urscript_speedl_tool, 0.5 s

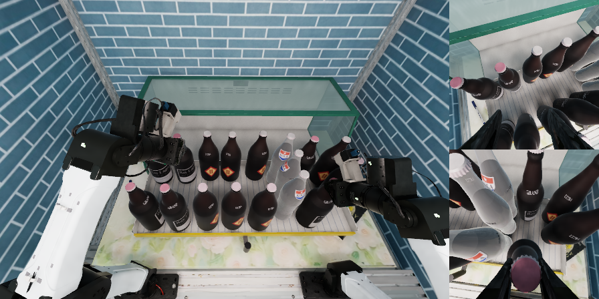R 336 504 288, -9 75 66, 99 0 14, 33. L -140 415 361, 23 72 66, 94 0 -33, 60. Camera 798, 1 76 65, 100 -1 0

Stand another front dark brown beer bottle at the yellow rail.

speedl(in_tool([-0.033, -0.001, -0.008, 0.00, -0.03, 0.00]), a=5) # right
rq_move(255) # right
speedl(in_tool([0.000, 0.000, 0.000, 0.00, 0.00, 0.00]), a=5) # left
rq_move(90) # left
